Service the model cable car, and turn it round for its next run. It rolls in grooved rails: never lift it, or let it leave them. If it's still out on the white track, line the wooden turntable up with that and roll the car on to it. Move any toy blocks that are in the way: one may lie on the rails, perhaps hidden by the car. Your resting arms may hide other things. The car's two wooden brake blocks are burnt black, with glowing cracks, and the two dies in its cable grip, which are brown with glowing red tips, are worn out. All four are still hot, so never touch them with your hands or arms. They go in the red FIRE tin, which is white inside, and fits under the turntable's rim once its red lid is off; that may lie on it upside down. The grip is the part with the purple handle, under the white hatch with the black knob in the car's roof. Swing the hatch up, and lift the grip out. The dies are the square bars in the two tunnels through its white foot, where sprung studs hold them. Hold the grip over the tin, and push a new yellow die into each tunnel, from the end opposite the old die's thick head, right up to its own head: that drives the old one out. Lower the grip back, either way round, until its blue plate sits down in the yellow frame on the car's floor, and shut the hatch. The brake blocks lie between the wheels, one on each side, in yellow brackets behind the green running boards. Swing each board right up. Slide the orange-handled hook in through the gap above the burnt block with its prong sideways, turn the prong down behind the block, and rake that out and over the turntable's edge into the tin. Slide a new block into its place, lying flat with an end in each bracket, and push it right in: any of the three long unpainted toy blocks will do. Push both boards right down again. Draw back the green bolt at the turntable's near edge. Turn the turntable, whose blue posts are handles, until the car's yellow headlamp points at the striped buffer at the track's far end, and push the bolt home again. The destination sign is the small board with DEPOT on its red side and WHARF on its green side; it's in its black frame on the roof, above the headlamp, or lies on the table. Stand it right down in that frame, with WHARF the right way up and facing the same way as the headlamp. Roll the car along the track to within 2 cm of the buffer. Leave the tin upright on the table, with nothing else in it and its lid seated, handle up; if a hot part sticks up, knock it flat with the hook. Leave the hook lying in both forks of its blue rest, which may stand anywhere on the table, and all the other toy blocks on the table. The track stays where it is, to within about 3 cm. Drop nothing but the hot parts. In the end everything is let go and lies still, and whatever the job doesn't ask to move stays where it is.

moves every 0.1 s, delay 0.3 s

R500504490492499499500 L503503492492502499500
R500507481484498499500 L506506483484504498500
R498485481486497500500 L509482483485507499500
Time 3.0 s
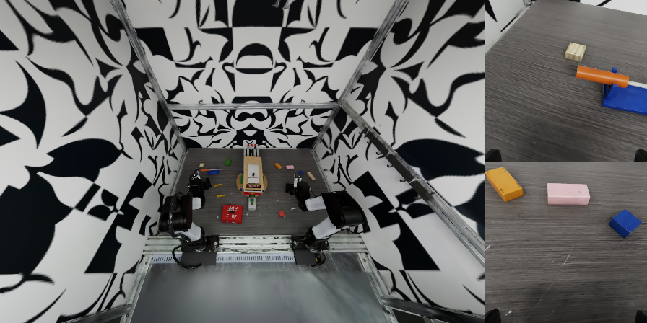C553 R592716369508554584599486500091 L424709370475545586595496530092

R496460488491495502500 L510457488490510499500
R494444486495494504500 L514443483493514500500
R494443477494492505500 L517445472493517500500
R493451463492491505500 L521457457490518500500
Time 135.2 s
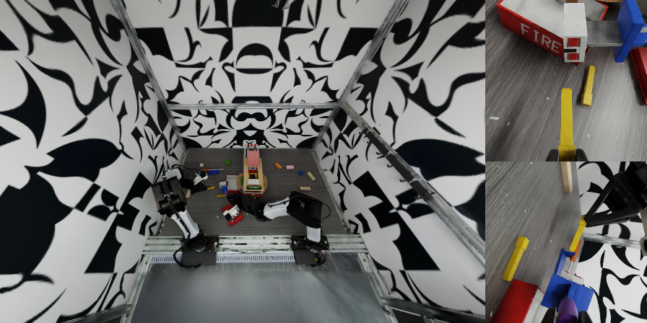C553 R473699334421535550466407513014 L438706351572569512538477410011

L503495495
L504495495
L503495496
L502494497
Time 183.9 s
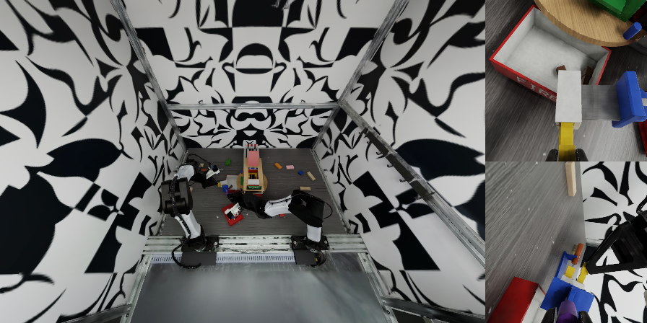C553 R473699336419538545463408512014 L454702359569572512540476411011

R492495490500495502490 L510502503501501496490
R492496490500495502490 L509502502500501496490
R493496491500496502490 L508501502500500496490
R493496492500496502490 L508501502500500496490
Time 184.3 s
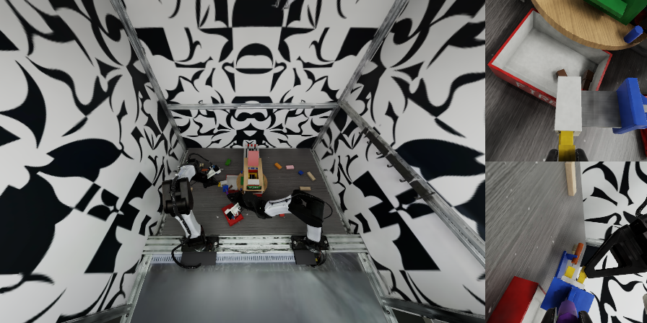C553 R473699336419538545463408512014 L456703360569572511540476411011

R493496492500496502490 L507501502501500496490
R494496493500496502490 L507501502501501496490
R494496494500497501490 L506501502501500497490
R495497495500497501490 L504501502
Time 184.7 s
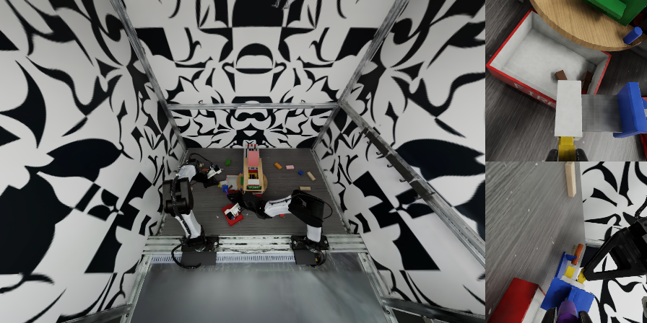C553 R473699335419538545463408512014 L456703360569572511539476411011

R495497496500497501490 L503500502
R495497496500497501490 L503499502
R496496496 L503499502
R496496496 L502499502
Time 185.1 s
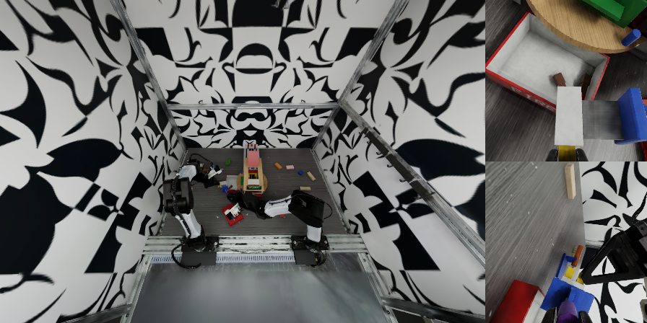C553 R473699335419538545464408512014 L457703360570571510539475411011

R496496496 L502499502
R496497496 L503499502
R496496497 L503499502
R496496497 L502499503
R496496497 L502499503
R498498500500499501490 L503499498501502498521
R500499502500500500490 L504499494500503498521
R501499503 L494495491499503498516
R504499509501503500490 L485491485497502497500
R504499510501504500490 L477487487498501498500
R506500513501506500490 L471483492499499498500
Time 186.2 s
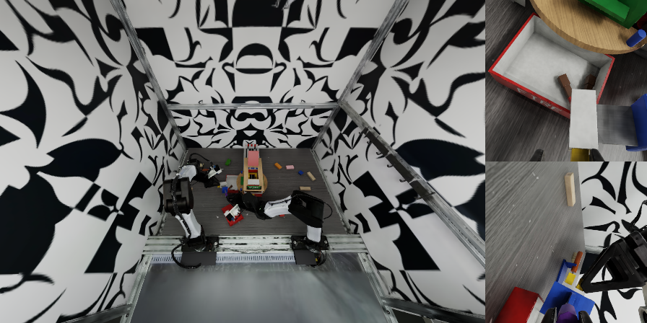C553 R472699333417538541464408512014 L457703361569571512539477411030

R509502517501508498490 L477486497
R512507519501509497490 L483492500502500502500
R514511519500510495490 L486497501503501504500
R515512519500510495490 L486498501503501504500
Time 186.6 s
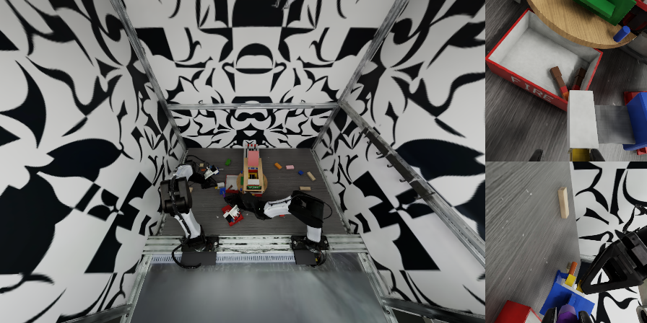C553 R469696330414535537466406510014 L453700358573568510538472412031

R515512519500510495490 L486498501503500504500
R514512518500510495490 L486498501502500504500
R514512517500510496490 L487499501502500504500
R513512515500509496490 L489500501501500505500
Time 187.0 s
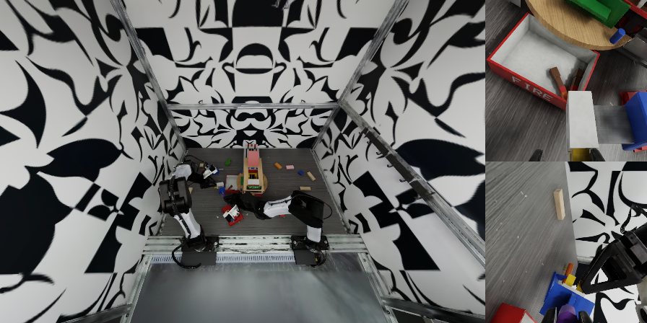C553 R469696330413534536467406509014 L452699357574567510538472412031

R513513515499509495490 L490501501501500505500
R513513514499509495490 L490501501501500504500
R513513514499509495490 L489502501501500504500
R513513514499509495490 L490501501501500504500
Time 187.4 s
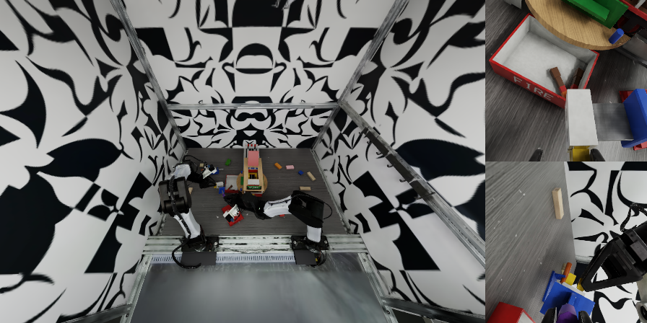C553 R469695330413533537467406508014 L452699358574567510537473411031

R513513514499509495490 L490501501501499504500
R513513514499509495490 L490501501501499505500
R513513515499509495490 L490502501501499505500
R513513515499509495490 L490502501501499505500
R512513512499508495490 L490502501501499504500
R511512510499507496490 L491501500501499504500
R508511507498505496490 L496499499
